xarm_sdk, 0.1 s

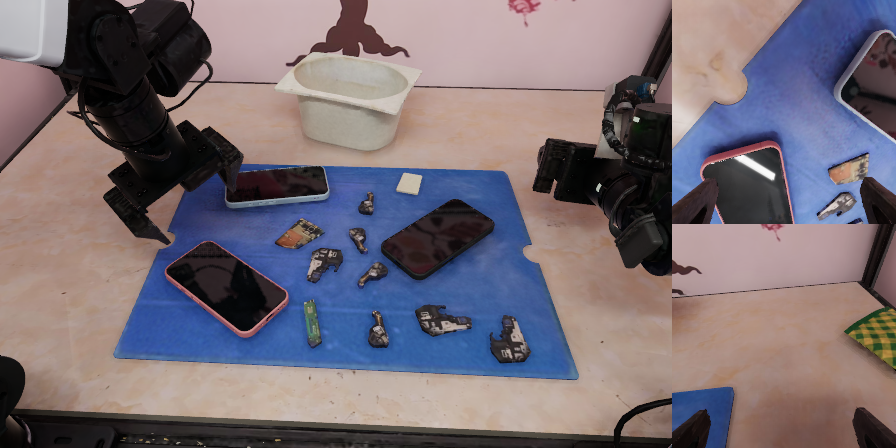R 377 -308 86, 95 -8 -30, -10 -99 -6, 93. L 269 183 76, 26 -11 -96, 67 -69 26, 93. Camera -154 -1 445, 74 3 -68, 4 -100 0
right.set_servo_cartesian([376.9, -307.9, 86.5, -169.4, -72.2, -15.6])
right.set_gripper_position(850)
left.set_servo_cartesian([269.1, 182.7, 76.1, 164.6, -5.9, 45.9])
left.set_gripper_position(850)

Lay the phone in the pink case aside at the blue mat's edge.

left.set_servo_cartesian([232.2, 169.4, 68.4, 175.3, -0.4, 52.8])
